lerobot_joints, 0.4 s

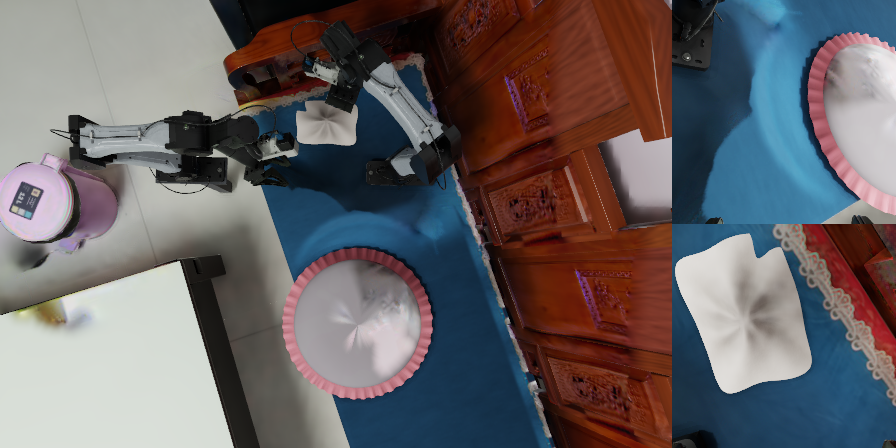R joints 40 78 78 -79 -6 -32, 183 -131 210, 8 20 -98, 95 -30 1, 85. L joints -86 60 61 -42 22 -15, -43 2 265, -33 -71 -62, -90 4 44, 55. Camera -205 -127 1319, 4 0 -100, 2 -100 0
{"right_j1.pos": 40.2, "right_j2.pos": 78.0, "right_j3.pos": 78.0, "right_j4.pos": -79.2, "right_j5.pos": -6.2, "right_j6.pos": -31.5, "right_grip.pos": 92, "left_j1.pos": -86.3, "left_j2.pos": 60.1, "left_j3.pos": 60.7, "left_j4.pos": -42.3, "left_j5.pos": 22.3, "left_j6.pos": -15.3, "left_grip.pos": 60}

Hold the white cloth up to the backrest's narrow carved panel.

{"right_j1.pos": 46.2, "right_j2.pos": 79.8, "right_j3.pos": 76.3, "right_j4.pos": -77.2, "right_j5.pos": -6.2, "right_j6.pos": -34.8, "right_grip.pos": 91, "left_j1.pos": -92.6, "left_j2.pos": 63.7, "left_j3.pos": 57.7, "left_j4.pos": -32.9, "left_j5.pos": 27.8, "left_j6.pos": -11.6, "left_grip.pos": 59}
